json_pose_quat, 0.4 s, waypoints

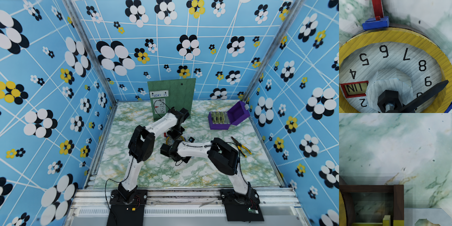R 249 -34 25, 46 -39 -80, -65 -76 0, 15. L 328 37 78, 1 -1 -100, 67 -74 1, 16. Camera -129 66 893, 64 1 -77, 0 -100 -2
{"right": {"position": [0.249, -0.034, 0.025], "rotation": [0.108, 0.890, -0.329, 0.296], "gripper": 0.015}, "left": {"position": [0.328, 0.037, 0.078], "rotation": [0.007, 0.933, 0.360, 0.001], "gripper": 0.016}}

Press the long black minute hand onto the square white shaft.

{"right": {"position": [0.247, -0.034, 0.024], "rotation": [0.108, 0.890, -0.336, 0.288], "gripper": 0.000}, "left": {"position": [0.324, 0.038, 0.078], "rotation": [0.007, 0.934, 0.357, 0.001], "gripper": 0.000}}
